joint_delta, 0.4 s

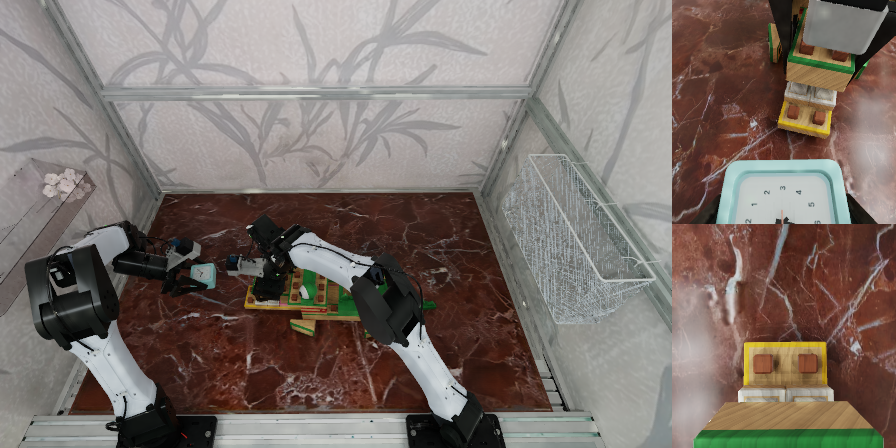R joints 49 135 115 -48 -17 -36, 323 137 80, 2 46 -89, 100 -4 1, 63. L joints 20 113 77 -71 54 106, 335 283 117, 12 -82 -56, -98 -18 6, 60. Camera -130 -57 876, 64 0 -77, 0 -100 -1

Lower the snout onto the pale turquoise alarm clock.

R449328277733351534497 L500500500500500500459
